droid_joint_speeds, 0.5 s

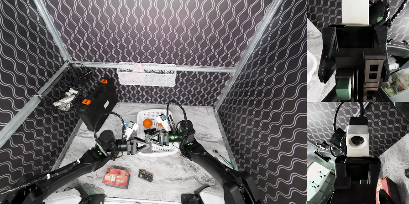R joints 24 73 41 34 -70 51, 225 -33 305, -8 100 1, 63 6 -78, 58. L joints -40 73 37 35 49 -52, 199 -22 289, 3 -100 -2, -61 -3 79, 42. Camera -74 -43 884, 68 -2 -73, -1 -100 1

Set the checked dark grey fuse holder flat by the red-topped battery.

[-0.12, -0.04, 0.06, -0.26, -0.04, -0.25, 0.12, 0.15, -0.30, -0.09, -0.40, -0.03, 0.10, 1.00]
